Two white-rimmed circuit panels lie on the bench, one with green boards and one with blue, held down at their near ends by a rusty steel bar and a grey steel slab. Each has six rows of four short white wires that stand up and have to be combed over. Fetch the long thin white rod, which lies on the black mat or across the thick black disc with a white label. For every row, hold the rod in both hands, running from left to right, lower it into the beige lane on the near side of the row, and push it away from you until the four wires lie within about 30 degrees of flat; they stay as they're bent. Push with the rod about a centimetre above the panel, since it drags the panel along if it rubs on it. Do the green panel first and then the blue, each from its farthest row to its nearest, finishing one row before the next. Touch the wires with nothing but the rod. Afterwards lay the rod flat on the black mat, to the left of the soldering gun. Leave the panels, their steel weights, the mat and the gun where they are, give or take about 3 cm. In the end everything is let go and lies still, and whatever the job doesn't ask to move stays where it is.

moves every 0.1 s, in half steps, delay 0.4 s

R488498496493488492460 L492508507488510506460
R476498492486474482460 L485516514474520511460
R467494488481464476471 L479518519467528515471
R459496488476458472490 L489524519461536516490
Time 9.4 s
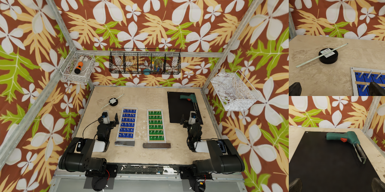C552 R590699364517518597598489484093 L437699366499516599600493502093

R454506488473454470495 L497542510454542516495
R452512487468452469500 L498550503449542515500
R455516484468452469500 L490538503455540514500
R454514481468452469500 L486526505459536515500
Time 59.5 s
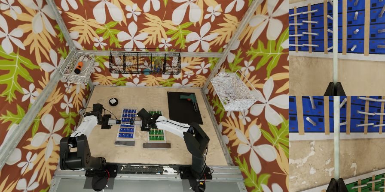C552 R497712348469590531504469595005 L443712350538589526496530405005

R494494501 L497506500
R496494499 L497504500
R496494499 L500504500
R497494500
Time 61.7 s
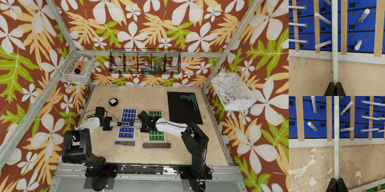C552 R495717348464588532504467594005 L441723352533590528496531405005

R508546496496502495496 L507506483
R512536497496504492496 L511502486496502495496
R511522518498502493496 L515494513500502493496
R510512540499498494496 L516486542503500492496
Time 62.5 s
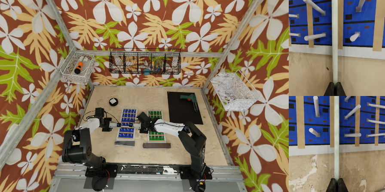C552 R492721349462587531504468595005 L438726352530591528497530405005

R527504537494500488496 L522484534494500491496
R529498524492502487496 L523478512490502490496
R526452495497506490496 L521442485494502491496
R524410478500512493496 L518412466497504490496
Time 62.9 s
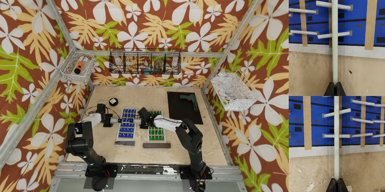C552 R493722359461587531504467594005 L439726363529591528497530405005

R527414450502514494496 L517414436499506492496
R531422438503514492496 L515420419501506488496
R532450439503514492496 L514448416501508488496
R523474432502514497496 L519476407499508487496
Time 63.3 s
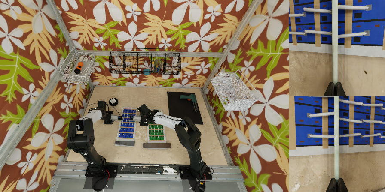C552 R493719360462588530503469595005 L439724364529592526497528404005

R514480431506514502496 L523486408503510485496
R515478456508514503496 L524484433505508486496
R510486473510512503496 L520488463512508487496
R506498485509510504496 L519500484517508487496
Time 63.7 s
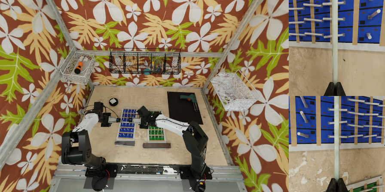C552 R492710351462587531504467594005 L438715354529592528497530405005

R508530489506508499496 L520522490512508487496
R511546498502508497496 L520530500511506486496
R512546511504506495496 L519522514512506487496
R510540527502502497496 L519514531509504487496
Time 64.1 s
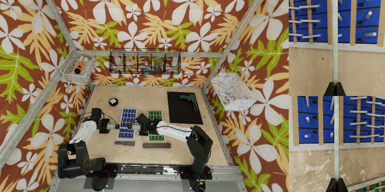C552 R492712340462587531504467594005 L438716343529592528496530405005

R510532537500498497496 L522504544509504487496
R515522551498498496496 L525494561508502489496
R516512559498496493496 L524486572506500489496
R518506563498496493496 L524478579507500490496
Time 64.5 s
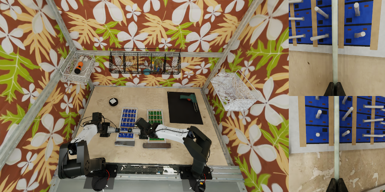C552 R492718337463587531504468595005 L438723340530591528497530405005

R521504563497498490496 L523480574504500491496
R525500541496500489496 L522480541497502490496
R527496525494502488496 L522476514491502488496
R525452496497508490496 L520444483494504491496
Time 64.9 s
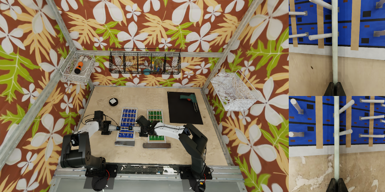C552 R492722344462587531503468595005 L438727347529592527497529404005

R525414479500512493496 L518416461497504490496
R529416454502514491496 L519416434498506489496
R531426441503516492496 L519426417499508487496
R533454442503516492496 L521452414498508486496
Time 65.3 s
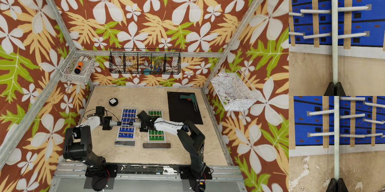C552 R492721351462587530503469595006 L438725354529592526497528404005

R524476433502516497496 L523480405498508486496
R514480433505514504496 L522488407502508487496
R512480459506514502496 L523486432503510485496
R508490476509512504496 L519494464511508488496
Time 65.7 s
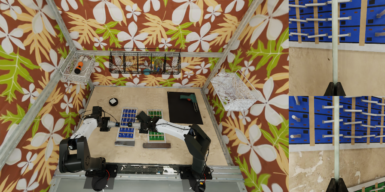C552 R492710341462587531503467594006 L438715344529592527497530405005

R504500488508510506496 L517506490518508489496
R509532492506508502496 L518526496514508488496
R506546502504508498496 L517528507514506488496
R505542514504506498496 L516518522514506488496
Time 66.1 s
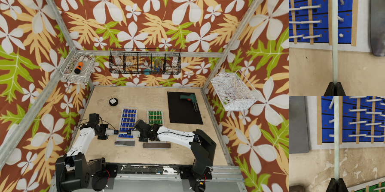C552 R492711330462587531503468595006 L438715333529592527497529404005

R509542524501502496496 L517516530510504490496
R515538531498498496496 L523512537507502488496
R512520548 L521498555508500489496
R505506558500496497496 L518486570509500492496
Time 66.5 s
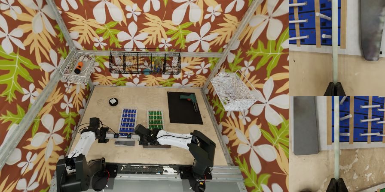C552 R492718327463587531504468595005 L438723330530591527497530405005

R507498565 L515476578510500493496
R511496565501498496496 L515476578509500494496
R522494548497500490496 L519474549500500493496
R527490535494500488496 L521470525493502490496
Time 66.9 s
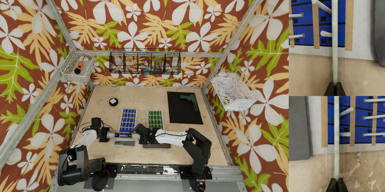C552 R492722330462588530503469595005 L438727333530592526497529404005

R528450523496502489496 L521442513494502491496
R531418515498502493496 L519420504496502492496
R528430509499502492496 L520428500499502492496
R529448504500504493496 L521440498500502490496
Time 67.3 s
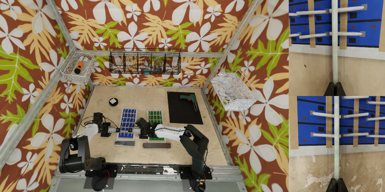C552 R492722340462587531503468595005 L438726342529592527497529404005

R525470503500504490496 L518458499503504490496
R522480507500506490496 L519464504503504490496
R521482508502506491496 L518460509506504489496
R521484508502506491496 L518462509506504489496
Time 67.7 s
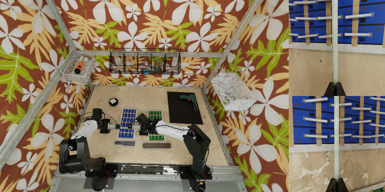C552 R492713342462587530503469595006 L438718345529592526497528404005

R521488508502506491496 L518466509506504489496
R524488508502506491496 L520468507506504489496
R522490507502506491496 L520470507507504488496
R524490508502506491496 L520470507507504488496
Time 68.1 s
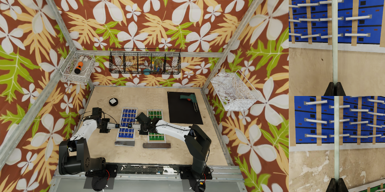C552 R492712342462588530503469595006 L438717345529592526497528404005

R522490507502506491496 L520470507506504489496
R522492507502504491496 L520472507507504490496
R521498505500504493496 L518476506507504490496
R519506501499504494496 L516484502504504491496
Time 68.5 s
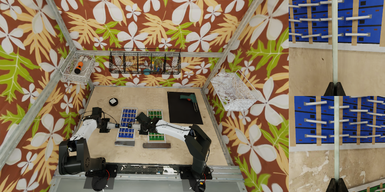C552 R492712342462588529503470595006 L438716345529592525497527404005

R516512499499504494496 L513490502503504492496
R511514498498502493496 L513492502502504494496
R511516498496502495496 L512494501502502494496
R510516497 L510494500502502494496
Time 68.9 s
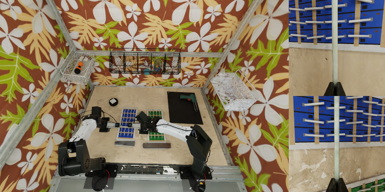C552 R493709342463588531503468595006 L439714345530591527497529404005

R508516499 L509496502
R507514498 L507496500
R504514498 L506496502
R502512497 L504498501
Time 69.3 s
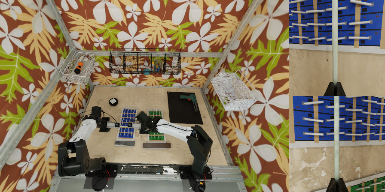C552 R493709342464588531503468595006 L439713346532591527497530405005

R500512497
R498512496
R497510498
R497508498
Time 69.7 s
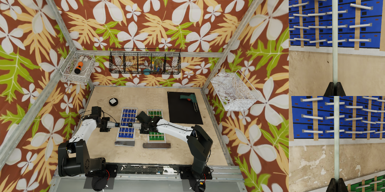C552 R494709343465588531504468595006 L440713346534590527497530405005

R494502498 L494502501
R494498498 L494502501
R496498499 L494502501
R496498499 L494502501
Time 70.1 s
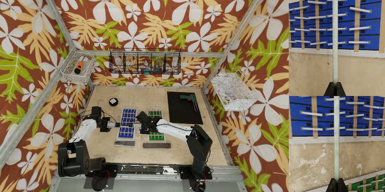C552 R495711343467589531504468595005 L441712345535590527496530405005

R496496499 L494502501
R496496499 L494502501
R496496499 L494502501
R496496499 L494502501
R496496499 L494502501
R496496499 L494502501
R497496500 L494502501499498502526
R497496500 L496502502499500502526
R524486501 L486486485495500504532
R552470504503504502496 L472478467488500509515
R552460504505504504496 L470480463487500508508
R554440515507520510496 L455472470488494509500
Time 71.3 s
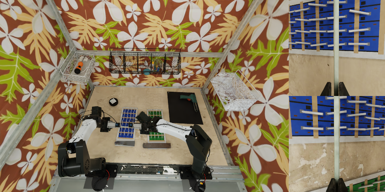C552 R495712342467590530504470595005 L442712346537589527496531405020

R549432518507532515496 L442468477488488509500
R541444515505532514496 L446476482488488509500
R547452520503540512496 L442476495493486510500
R552456521502544511496 L438480504493484510500
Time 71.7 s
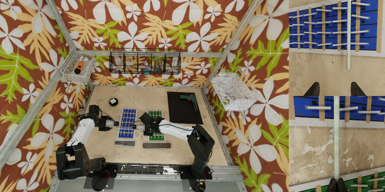C552 R503714341470591527505473596005 L440705345538588528498532405044

R547460520503540510496 L442488505494486511500
R555458526504546511496 L458504499493492510500
R560456529504552511496 L479524487487498508500
R571458535503558512496 L485528484485498507500
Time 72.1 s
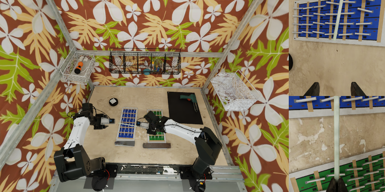C552 R509710342470591529518475595005 L433698346536588532504533406044

R575458540503560512496 L483528485485498507500
R575462540503560510496 L484526488488498506500
R575464540503560510496 L484526488488498506500
R573466539503560510496 L484522491490498507500
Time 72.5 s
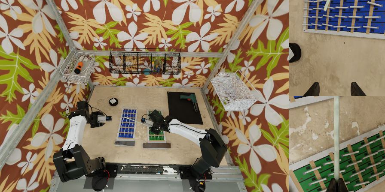C552 R519709344474591532541481589005 L429694348533587536508535407044

R576468539503560510496 L487518491492500507500
R575466540503560510496 L489512492495500506500
R576468539504560508496 L492508494
R576466539504560508496 L496506495
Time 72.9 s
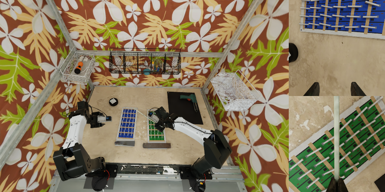C552 R528708349479592534562486577005 L429696347534588534508533406044

R575464540504560508496 L501504496
R575462543504560508496 L502504497
R573460546505560506496 L502502497
R570460549505560506496
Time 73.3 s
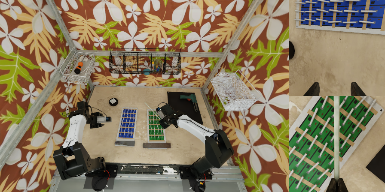C552 R539708353485593534581491558005 L427697347531590532507531405044

R570464549504560505496
R571472552504556505496
R570476554505554504496
R569486561509538502496
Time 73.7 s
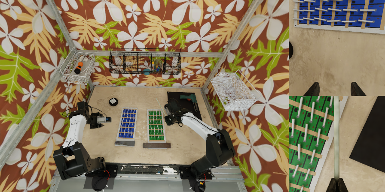C552 R551708358492594534594497533005 L427697346531590531507531405044

R569496565513524499496
R561498565516514499496
R549512566518508499496
R538526563521504498496
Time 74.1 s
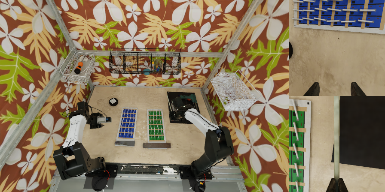C552 R562708364498595532600501505005 L427698346531590531507531405044

R525522553520502497496
R522534538514502498496
R516536532512502497496
R513538522508502496496
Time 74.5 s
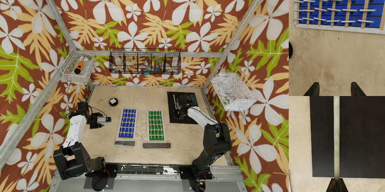C552 R571713370500595533600501497005 L427698346531590531507530405044

R512538514504502495496
R511516516506502495496
R510498517508502496496
R509498514506502495496
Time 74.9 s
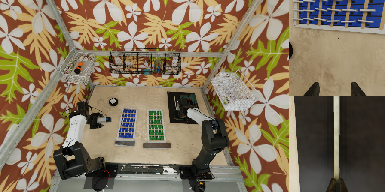C552 R573722372500594533600501497005 L427698346531590531507530405044

R511498513506502495496
R512498511505502496514
R510498510505502496512
R510498507504502495509
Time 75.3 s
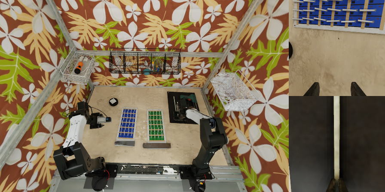C552 R573726373500594533600501497006 L427698346531590531507530405044

R510500503
R509498502
R507500500
R506470489500502497514
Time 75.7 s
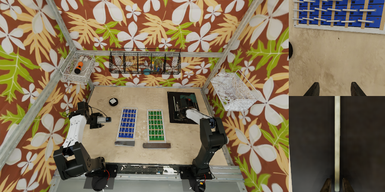C552 R573725374499594535600502497017 L427697346531590531507531405044

R503444480498502499514
R501436476498502499507
R496420475503504500500
R491414481507504500500
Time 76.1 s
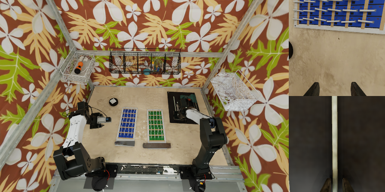C552 R574725374501594535600500496023 L427697346531590531507531405044

R488416486508504503500
R487426488508504503500
R485436494508504503500
R486444492508502503500
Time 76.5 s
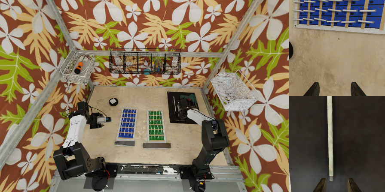C552 R575720369503595532600498495030 L427697346531590531507531405044

R488446493508500503500
R488448493509500504500
R488448493509498504500
R486452489508498503500
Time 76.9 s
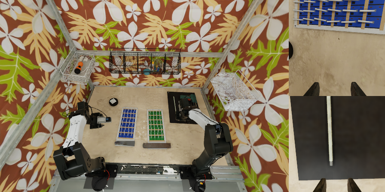C552 R575716367504595532600498494030 L427697346531590531507531405044

R485458487506496505500
R486464489505498504500
R489468492505498504500
R488472493505498504500
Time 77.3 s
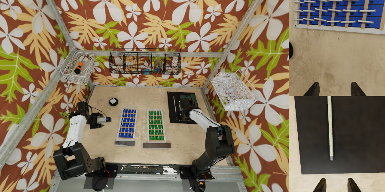C552 R575713365504594533600498494030 L427697346531590531507531405044

R488472496505498504500
R488472496506498505500
R488472496506498505500
R490476497505498504500
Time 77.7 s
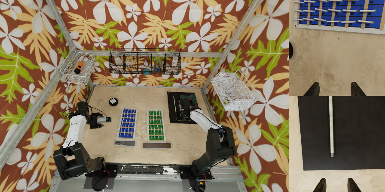C552 R575711364504594533600498495030 L427697346531590531507531405044

R491486498
R494498498
R496500502
R498498503
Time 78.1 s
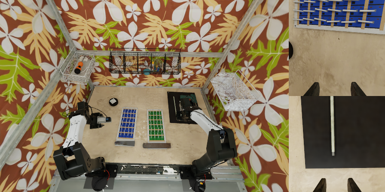C552 R574709364503594535600498495030 L427697346531590531507531405044

R498498506
R499498504
R498498506
R499498504
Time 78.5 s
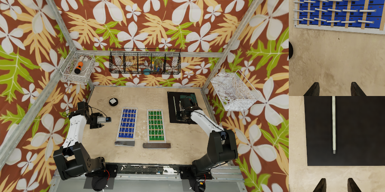C552 R574708363503594535600499496030 L427697346531590531507531405044

R499498504
R499500504
hold
hold
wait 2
